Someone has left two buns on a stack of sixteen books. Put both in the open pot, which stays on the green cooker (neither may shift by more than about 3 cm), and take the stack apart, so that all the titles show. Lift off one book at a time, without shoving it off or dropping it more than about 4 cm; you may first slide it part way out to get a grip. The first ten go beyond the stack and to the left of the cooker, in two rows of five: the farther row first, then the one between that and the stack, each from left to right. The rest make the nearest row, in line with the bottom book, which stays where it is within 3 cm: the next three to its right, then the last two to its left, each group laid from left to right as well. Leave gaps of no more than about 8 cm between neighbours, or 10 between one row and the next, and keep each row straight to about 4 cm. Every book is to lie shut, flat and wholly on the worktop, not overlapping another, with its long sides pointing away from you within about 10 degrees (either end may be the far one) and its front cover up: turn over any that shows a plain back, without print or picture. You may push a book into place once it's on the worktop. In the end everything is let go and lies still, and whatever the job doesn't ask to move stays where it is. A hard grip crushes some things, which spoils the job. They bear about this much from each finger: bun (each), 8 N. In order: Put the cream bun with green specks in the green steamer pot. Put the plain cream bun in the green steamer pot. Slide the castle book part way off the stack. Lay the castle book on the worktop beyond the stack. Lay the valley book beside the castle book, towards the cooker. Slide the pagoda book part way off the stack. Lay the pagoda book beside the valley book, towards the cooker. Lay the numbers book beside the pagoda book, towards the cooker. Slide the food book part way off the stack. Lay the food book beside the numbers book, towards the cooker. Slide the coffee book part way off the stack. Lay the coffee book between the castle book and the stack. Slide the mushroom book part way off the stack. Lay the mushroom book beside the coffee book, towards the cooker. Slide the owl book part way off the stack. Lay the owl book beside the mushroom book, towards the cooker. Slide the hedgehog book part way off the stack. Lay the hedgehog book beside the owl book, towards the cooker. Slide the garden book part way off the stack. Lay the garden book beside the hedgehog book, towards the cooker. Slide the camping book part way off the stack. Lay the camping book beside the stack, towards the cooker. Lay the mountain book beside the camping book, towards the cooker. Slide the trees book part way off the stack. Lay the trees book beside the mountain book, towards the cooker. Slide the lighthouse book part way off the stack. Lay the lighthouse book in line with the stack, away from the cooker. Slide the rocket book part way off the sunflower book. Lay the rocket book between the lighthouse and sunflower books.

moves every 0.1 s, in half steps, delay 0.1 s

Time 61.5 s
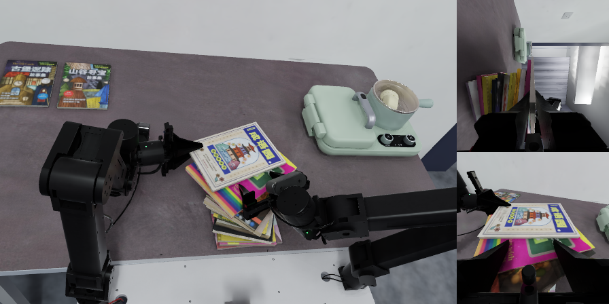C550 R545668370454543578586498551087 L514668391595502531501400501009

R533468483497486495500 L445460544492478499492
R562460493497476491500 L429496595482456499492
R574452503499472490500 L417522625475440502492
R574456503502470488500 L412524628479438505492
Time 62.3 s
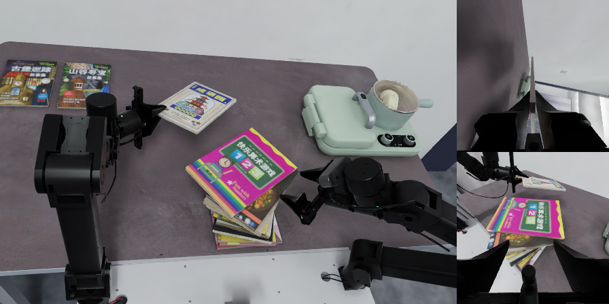C550 R564660364437559551562499578087 L489670422569515571499402522009

R555460496505468491500 L404528613486448512492
R541466496509472491500 L403528611488448512492
R538474502509478491500 L401526609490446513492
R540476504512480490500 L397524608490446513492
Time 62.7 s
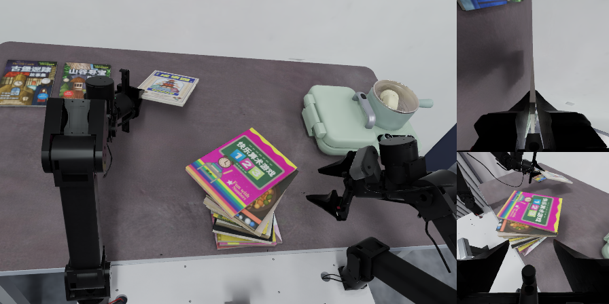C550 R575654362431564534546502589087 L472678443541530586498406534009

R540478502512478490500 L410518592492452511492
R542480500510478487500 L422512575497460508492
R543482498510478487500 L455500542501478504492
R543486496508476485500 L479488519504490501492
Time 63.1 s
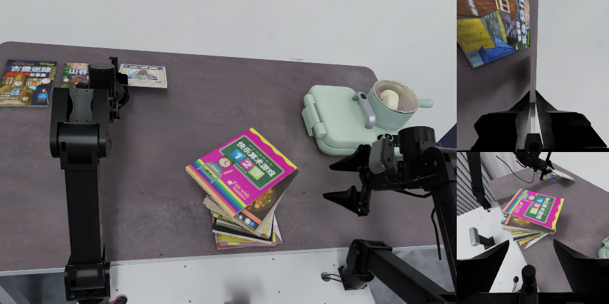C550 R582649361428566524535504594087 L454685461509541591496409541009

R529494496510482485500 L495482509506496499492
R517500496510490487500 L497478510508498499492
R512502502510496489500 L497480510508498499492
R512504504510498489500 L497480510508498499492
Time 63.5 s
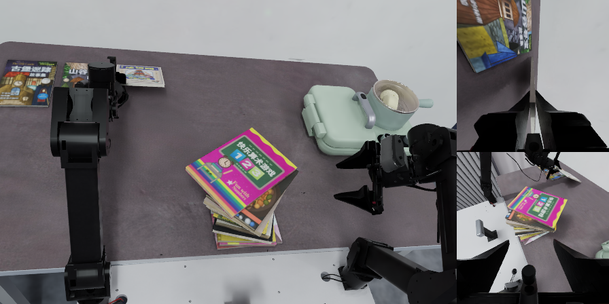C550 R585647361428567518527502596087 L453686461507542590495410543009

R512504504508500489500 L497480510508498499492
R511504506507500491500 L497486506506498499492
R512504504505500491500 L497494504
R508504503503500492500
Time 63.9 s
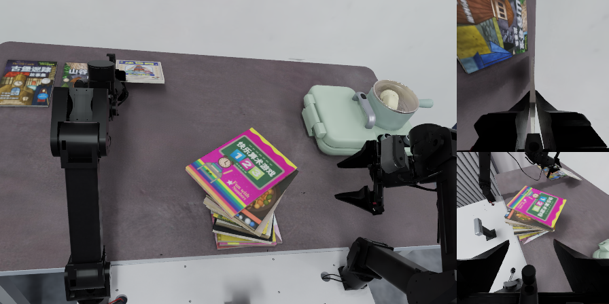C550 R586647361429568519526500596087 L453684462507539592495408539009

R504502503
hold
hold
hold
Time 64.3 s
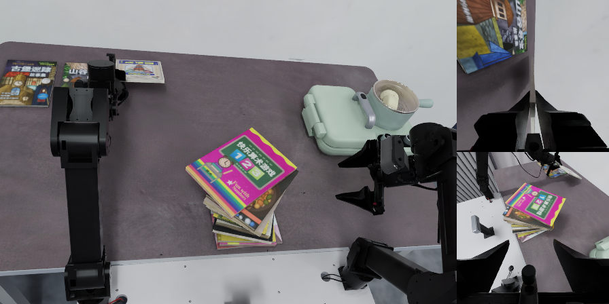C550 R586648361431569520526498597087 L453684462507539592494408539009

hold
L499514504
L499528508
L499538508
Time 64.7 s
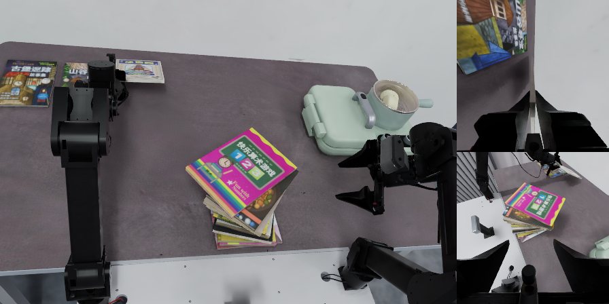C550 R586648361431569520526498596087 L453684463507538592494408539009

L499538508
L499528508492500499540
L499524504482500497540
L501536496472500496540
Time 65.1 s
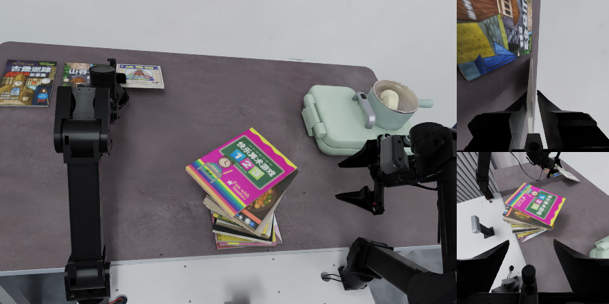C550 R586648361431569520526498596087 L452689466507539592494408539027

L502554488466500495540
L502558486464500497536
L502554486464500497522
L505548468456500496507
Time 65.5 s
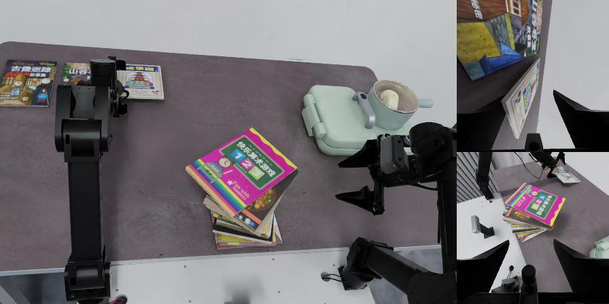C550 R586648361431569520526498596087 L452693467508551586492415552083

L507542451450500495500
L507536436462500496500
L510524433478500497500
L509504441488500498500
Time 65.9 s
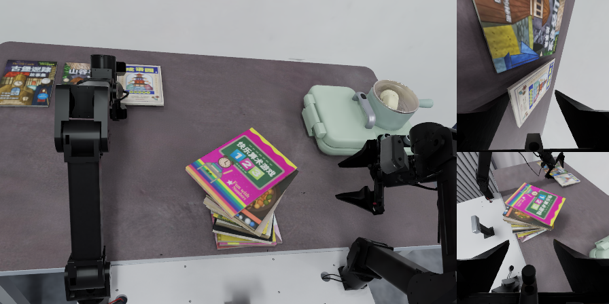C550 R586648361431569520526498596087 L453697460509566574490426567087

L507486451492502499500
L534482420501520492500
L559490385509536483500
L577492374517546480500
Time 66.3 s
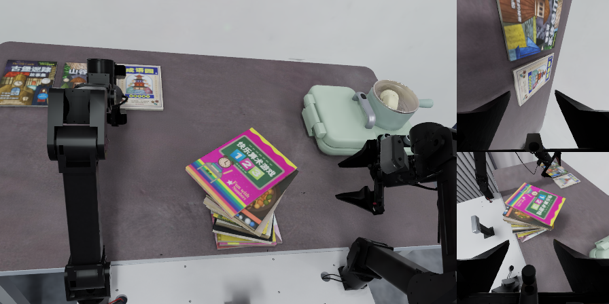C550 R586648361431569520526498596087 L457691449516563576491424565087

L583484379525548481500
L577478376529546484460
L568476371529544484460
L558476367531542484472
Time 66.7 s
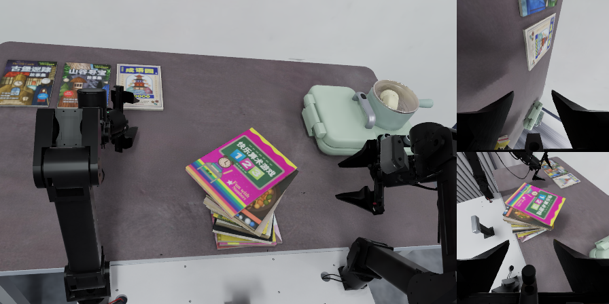C550 R586648361431569520526498596087 L471686427545545577498414551064

L553476364532540487491
L556476365532540489500
L560476365532540489500
L572478371530544490500
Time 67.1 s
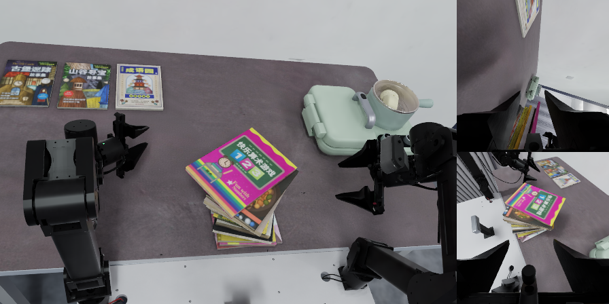C550 R586648361431569520526498596087 L481679402566523572500405530046

L581478375529546492500
L594478383525550494500
L601476390523550495500
L588480410517544494500
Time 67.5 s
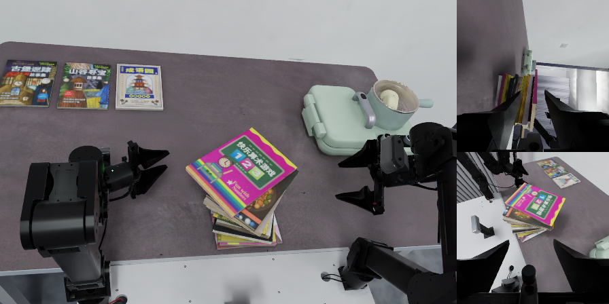C550 R586648361431569520526498596087 L497672381585506552501400508046

L573486428511536496500
L540496459502520498500
L515508480494508499500
L501514490490502501500
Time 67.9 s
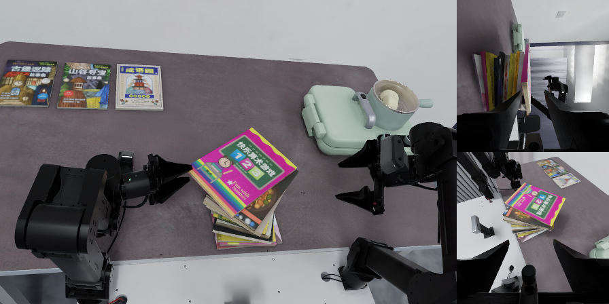C550 R586648361431569520526498596087 L509668371594499535500400497046

L501514490490502501500
L501516490490502501500
L501516490490502501500
L501512492494500501500
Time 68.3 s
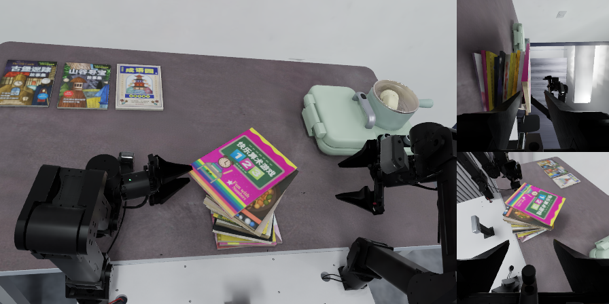C550 R586648361431569520526498596087 L509668370594499535500400498046

L501508496
L500504498
hold
hold
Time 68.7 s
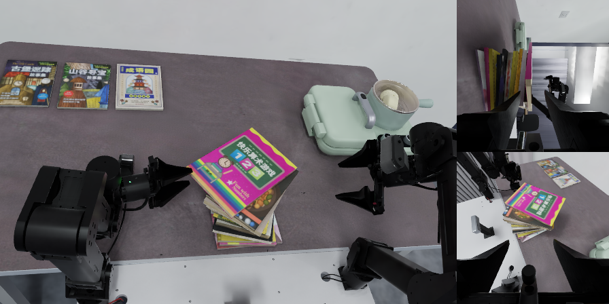C550 R586648361431569520526498596087 L509669369594501534500400501046

hold
hold
L521500507
L542500514
L549498523
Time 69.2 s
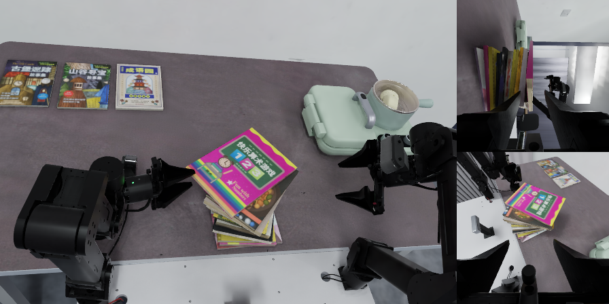C550 R586648361431569520526498596087 L512670369594501533501400502046

L548494527
L527496520502498498460
L508498511500498498460
L501498506500498498468
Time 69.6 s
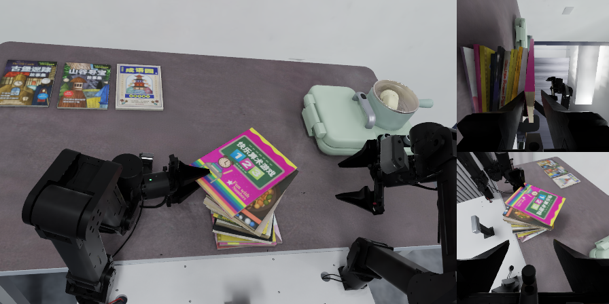C550 R586648361431569520526498596087 L519671372594502534501400502023

L499498504502498498487
R493512517500488498500 L486470502500498498488
R489522535499476496500 L470442500500498498488
R487528547499470494500 L469454558492484499490
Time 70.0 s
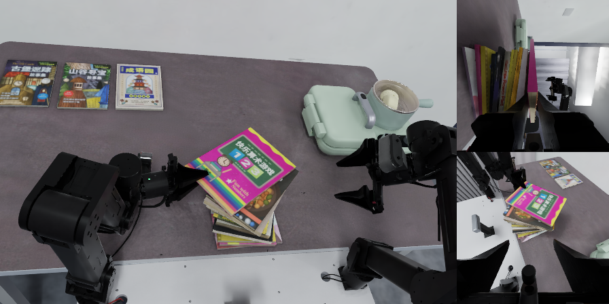C550 R586649363430570516521499598087 L517669372594502535501400503013

R487528547501468492500 L480478618486470502490
R492516529505480495500 L479498657481456503490
R498506512504492499500 L476500662485452504490
L476500658487456504490
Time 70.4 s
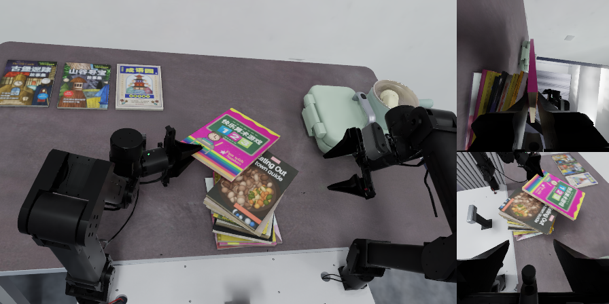C550 R584653370431572506507498600087 L513669393585511551502401517013

L479500655489458504490
L479502653491458505490
L481500653493460505490
L481500655495458505490
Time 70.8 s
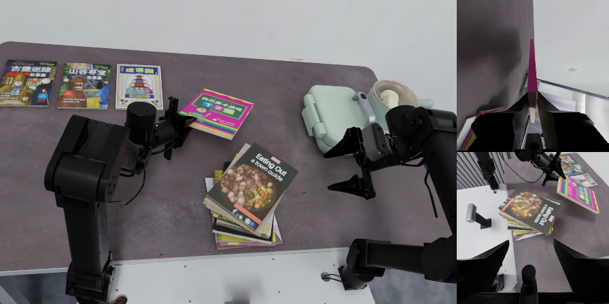C550 R584653370431572506506497600087 L509675422567524570502405531013

L479500655497456506490
L477502652499454506490
L475502654503454507490
L474496632507460505490
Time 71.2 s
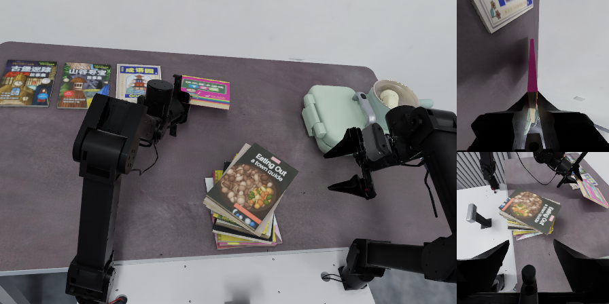C550 R584653370431572506506498600087 L504682450543536583500408539013

L476490610510464503490
L488476565510480499490
L497468532513490496490
L502468516511498496490
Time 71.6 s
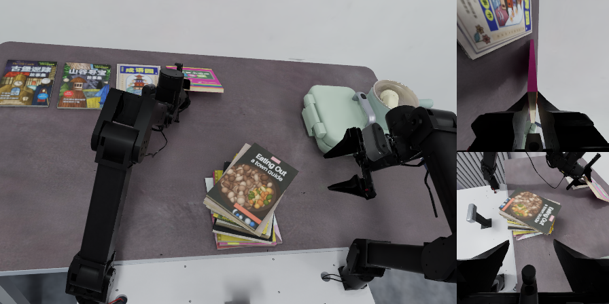C550 R584653370431572506506498600087 L501686465525539589498409541013

L502468516513498496490
L500468514513498496490
L500468514513498496490
L500468514511498496490
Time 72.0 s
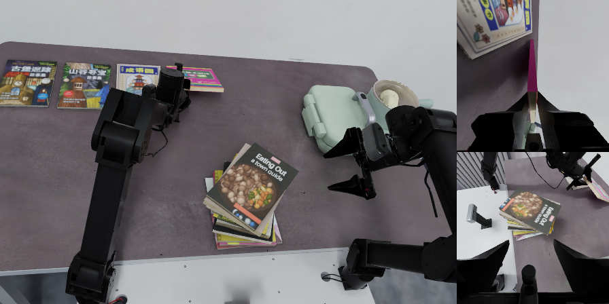C550 R584653370431572506506498600087 L501686465525538589497409540013

L500472512509498497490
L501484506506500499490
L500496502
hold
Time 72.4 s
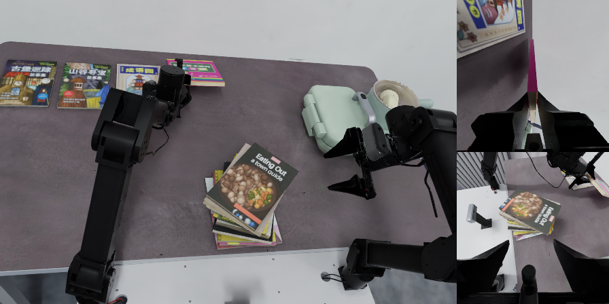C550 R584653370431572506506498600087 L501682467525534591496407536013

hold
hold
L500516502
L499530506
R485514490503512507500 L499538510
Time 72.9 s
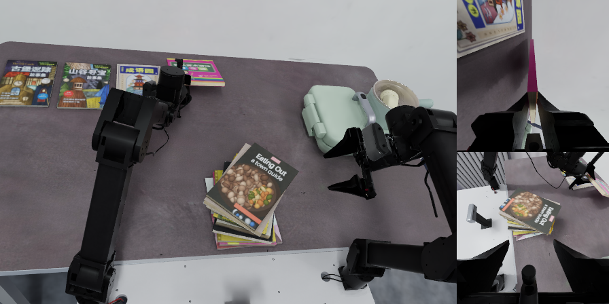C550 R584653370431572506506498600087 L501684467525534591496407536013

R470526481506524515500 L497536510
R460530482507532521500 L497528510492500499540
R459530488507536523500 L497528506482500497540
R461528490507538523500 L498542500472500496540
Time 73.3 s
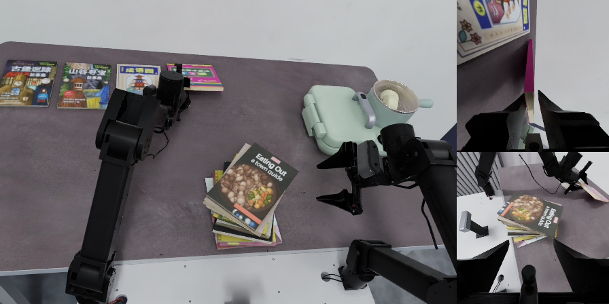C550 R578658364426565517518495598087 L501687470525533591495407536031

R463528492505540521500 L497566491462500496540
R464528495505542521500 L496574489460500498533
R466526499507546523500 L494570489462500498518
R475516506505542523500 L498558473458500498505
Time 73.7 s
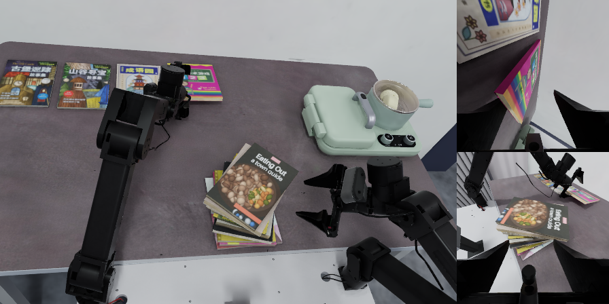C550 R570666358423555532535494594087 L501692471527544586493412548085

R484504514505538521500 L499548455456500497500
R486500512505534519500 L502540444466500497500
R484502510506530517500 L503528440478500499500
R492496513506524513500 L504510446486500500500
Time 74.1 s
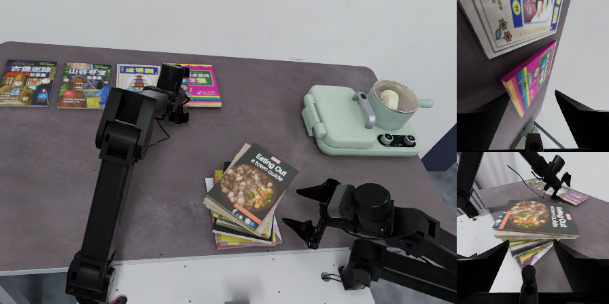C550 R566671356425548545549496587087 L501696466528557578491421561087

R500488516504516511500 L503494454488500500500
R497496518503510509500 L495498441492510501500
R491508517501508506500 L485514421492522499500
R484504516501504506500 L489516397501534494500
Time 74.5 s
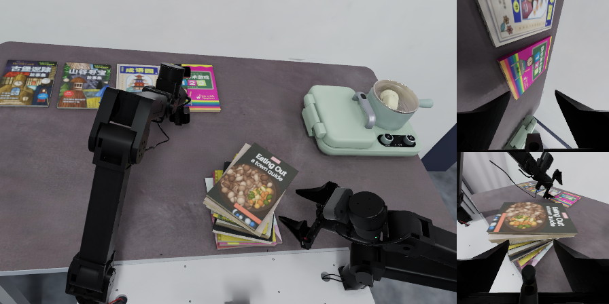C550 R565672358427546551555497583087 L502689459532553578492419559087

R481494517503504507500 L498504380508542489500
R470488522505510507500 L500492363518548487460
R462488525503518505500 L491486353524550485460
R464486525505524507500 L471486352532546491471
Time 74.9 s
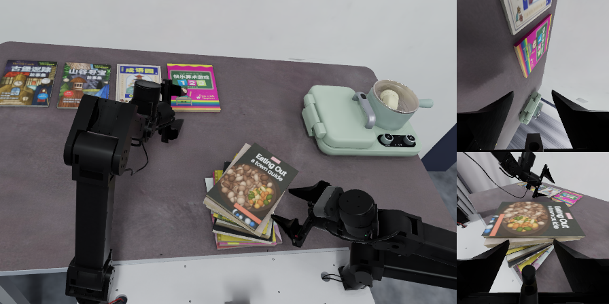C550 R562674359427546551556497583087 L501685441552542574498414551074

R474486526505528507500 L459486356537542495490
R478490525503528507500 L467482354541540498500
R478496525503528505500 L484480350541540498500
R478498523503528505500 L520482349531542495500
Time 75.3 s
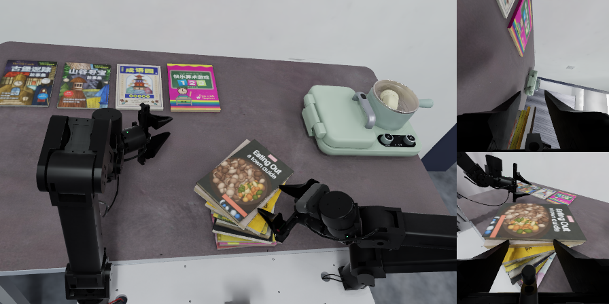C550 R554673362434546560566497575087 L494677411574516565504402520046

R477500519503526505500 L544486351521544493500
R493500509501518504500 L553492362509542491500
R506500501502510502500 L551498374501540492500
R512502498502506500500 L542506395495532493500
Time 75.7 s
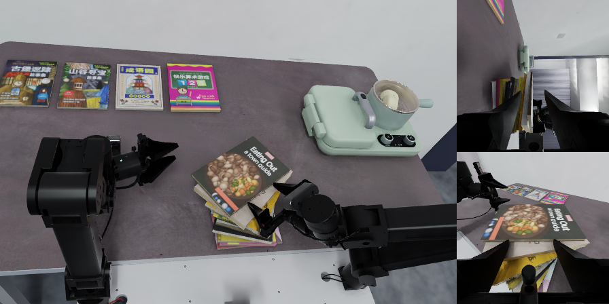C550 R550673364440544567573497568087 L501671385589502545503400498046

R512506498 L533510412491526495500
R510504499 L520514448486516496500
R508504501 L508516475484508498500
R508504503 L502518488484502498500
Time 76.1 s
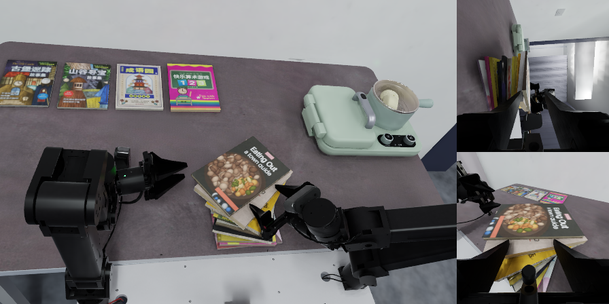C550 R551673363440544567574497567087 L506669373595499532501400494046

R508504503 L501520490484502500500
R508504503 L501520490484502500500
R506504503 L501520490482502499500
R506504503 L501516492488500500500
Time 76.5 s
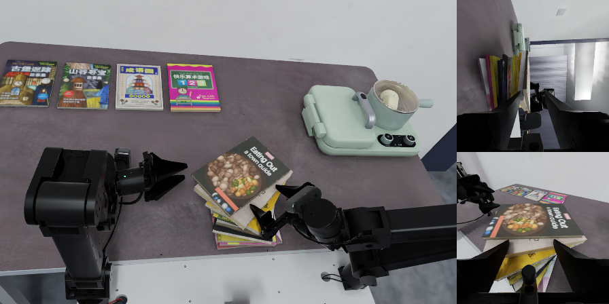C550 R551673363441544568574498567087 L506670373595499532500400497046

R504504503 L501510496492500499500
R504504503 L500506498
R504504503
R504504503
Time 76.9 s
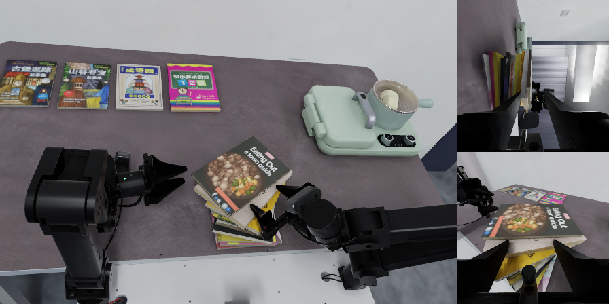C550 R551673363441543568575498566087 L506672372595500532500400501046

R502502502
hold
R500494500 L497500504
R500486500 L493500507
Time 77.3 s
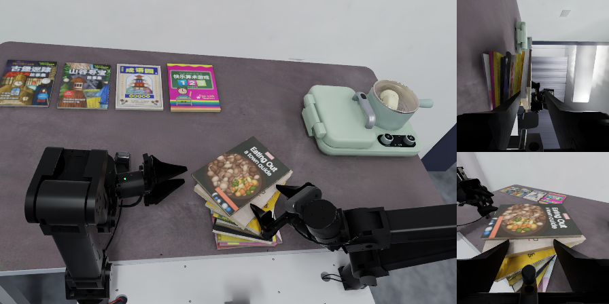C550 R552673363441543568575498566087 L506672372595500532500400501046

R499488506 L490498511
R495490509502496502500 L490498513
R489490508502494502500 L490498513500498500500
R485490508502494502500 L490498513
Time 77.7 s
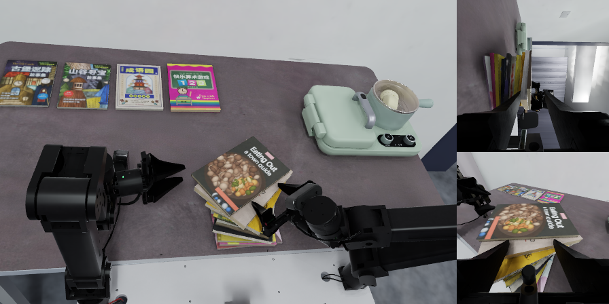C550 R552673364443545569576498565087 L505672373595500532500400501046

R480492509502494502500 L490500513
R478492511502494502500 L490500513
R476492509502494502500 L493500509
R476492509502494502500 L495498505
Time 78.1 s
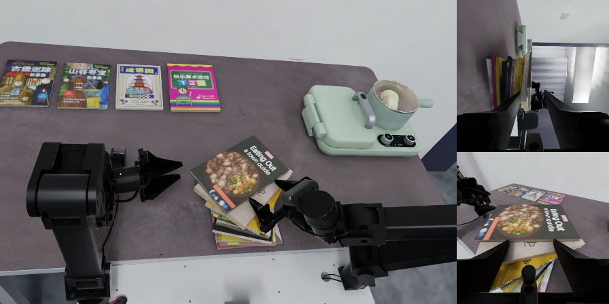C550 R550673367442544569576497565087 L503672375595500533499400502046

R478490509502494502500 L497500504
R478490509502494502500
R486492500
R493492491
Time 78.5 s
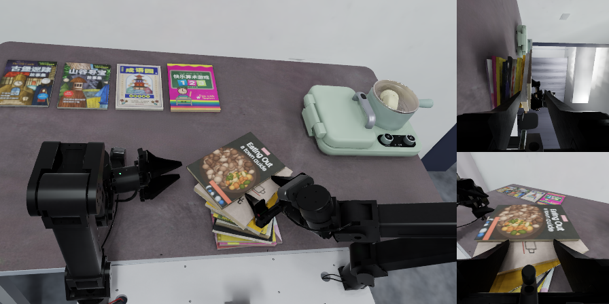C550 R549673369442544569576497565087 L503672375595500532499400502046

R498500488
R498506486
R496504489
R495502491
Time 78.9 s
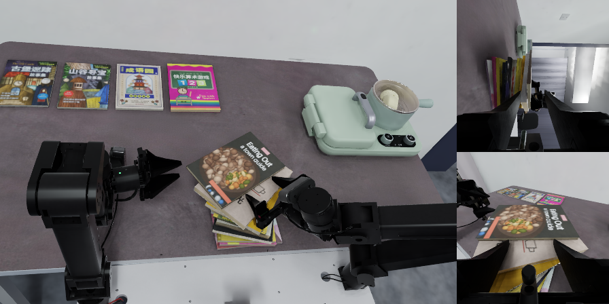C550 R549673369442542570576498565087 L503672375595500533499400502046

R495502491498494500500
R495502491498494498500
R493502491498494498500
R493502491498494500500
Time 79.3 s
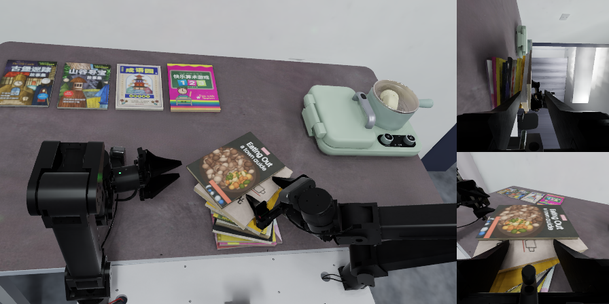C550 R549673369442542570576498565087 L503672376595500533499400502046

R493502493498494500500
R493502493
R493502493
R495502493
R495502493
R495502493
R497502495
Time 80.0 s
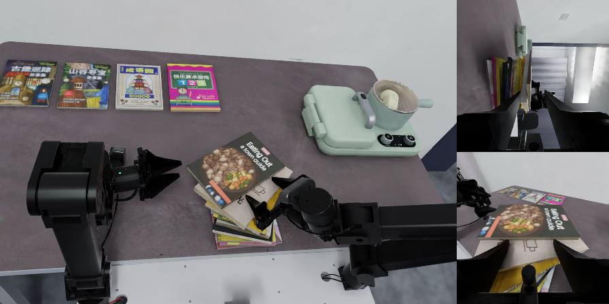C550 R549673368441542569575497566087 L503672376595500533500400502046

R497502495
R497502495 L519500507499500504500
R497502495 L538500514499502506500
R497502495 L547504521497500508500
R497502495 L547508523495500507500
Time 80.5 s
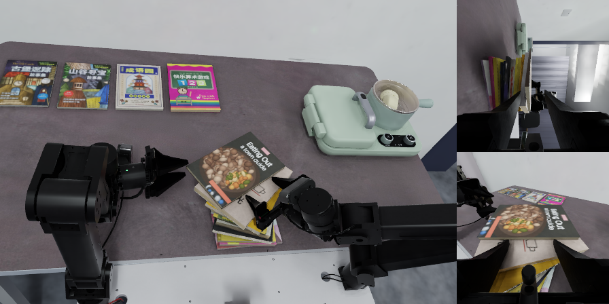C550 R549673368441542569575497566087 L508671377595502531502400501046

R497502495 L547508523495500507500
R497502495 L549506521495500507500
R497502495 L528508514498498500460
R497502495 L507510507501498494460
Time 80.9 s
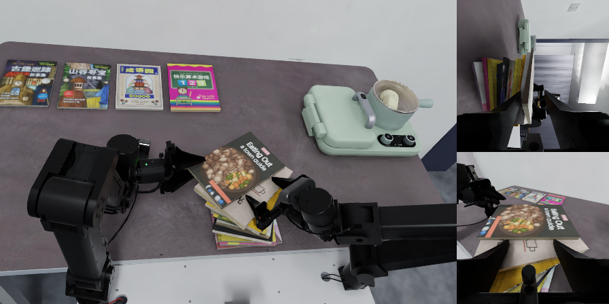C550 R549673368441542569575497566087 L517672380596506529506400503039

R497502495 L498506502501498490469
R497502495 L498500500504498488488
R502490488 L484470498501498492492
R509478483 L468440495499500496492
